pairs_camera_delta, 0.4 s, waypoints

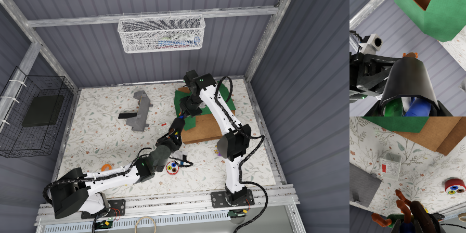R 44 -1 885, -35 54 76, 54 78 -31, 14. L -2 72 835, 37 -67 64, -64 31 70, 57. Camera 962, -1 -51 -86

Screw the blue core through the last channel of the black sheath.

R: position x=+10 y=-20 z=-29 rotation rx=+5.4 ry=-3.7 rz=+1.7 grip=+46 | L: position x=+0 y=+1 z=+0 rotation rx=-0.1 ry=-0.1 rz=+0.5 grip=-41
